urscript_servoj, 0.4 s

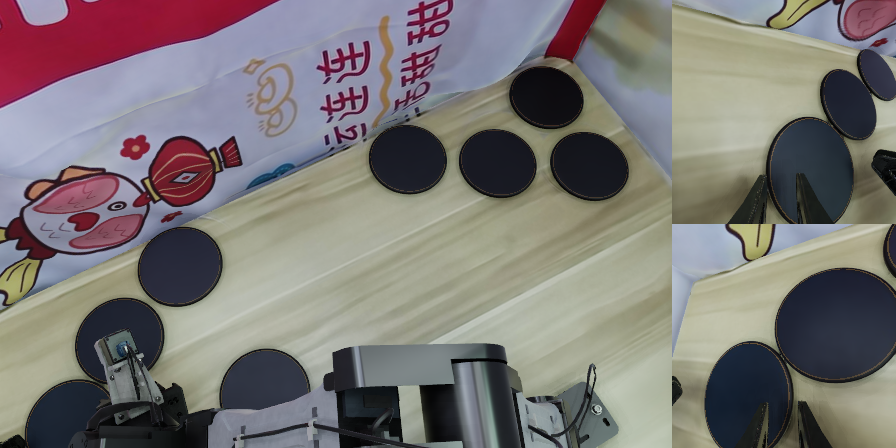R joints 65 117 65 4 28 60, 273 179 37, 67 34 -66, 6 -91 -40, 22. L joints 40 90 35 -18 47 33, 282 304 43, 62 -44 -65, -18 -89 43, 22. Camera 54 5 817, 35 -19 -92, -47 -88 0
servoj([1.1402, 2.0475, 1.1326, 0.0698, 0.4926, 1.0520]) # right
rq_move(194) # right
servoj([0.6911, 1.5681, 0.6044, -0.3087, 0.8267, 0.5778]) # left
rq_move(194) # left

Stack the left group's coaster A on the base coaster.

servoj([1.1399, 2.0603, 1.1432, 0.0736, 0.4918, 1.0522]) # right
rq_move(196) # right
servoj([0.6953, 1.5921, 0.5984, -0.2857, 0.8282, 0.5777]) # left
rq_move(195) # left
